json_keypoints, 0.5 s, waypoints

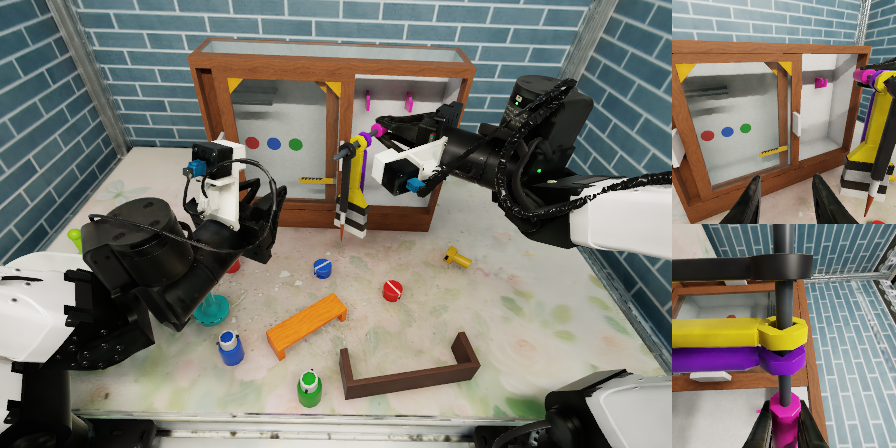R 320 -82 299, 57 82 -1, 4 -1 100, 18. L 250 74 241, 91 -41 6, -41 -91 1, 39. Camera -118 -12 522, 74 -2 -68, 1 -100 3
{"right": {"points": [251.7, -180.3, 300.5, 319.4, -81.5, 280.5, 320.8, -82.0, 318.1]}, "left": {"points": [140.6, 123.5, 232.9, 237.5, 47.2, 240.8, 261.9, 101.2, 240.2]}}

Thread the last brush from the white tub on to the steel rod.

{"right": {"points": [249.6, -177.5, 300.5, 317.8, -78.9, 287.4, 318.7, -79.2, 311.1]}, "left": {"points": [177.6, 158.7, 215.4, 287.5, 100.3, 211.4, 301.9, 165.6, 211.5]}}
